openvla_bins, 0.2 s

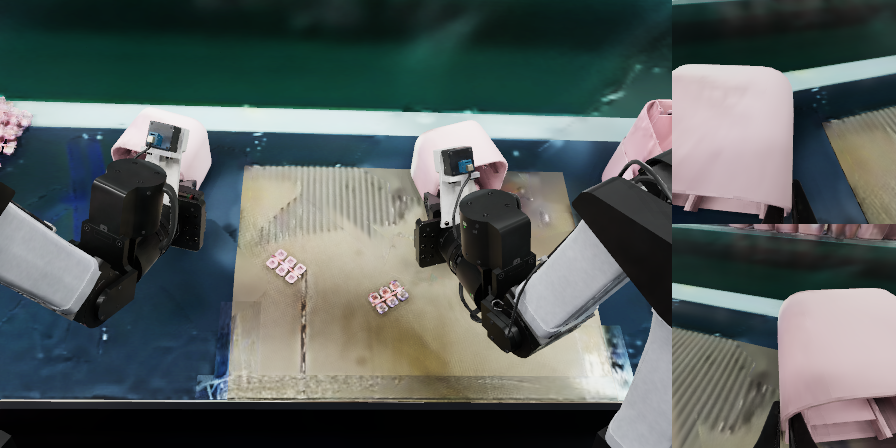R 125 -31 845, -25 -53 81, 97 -20 17, 8. L -189 -46 832, 18 -46 87, 97 22 -8, 7. Camera 733, 5 -53 -84

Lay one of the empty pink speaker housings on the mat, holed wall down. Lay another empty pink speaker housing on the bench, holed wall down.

129 132 118 130 126 126 57 128 131 119 131 131 130 54
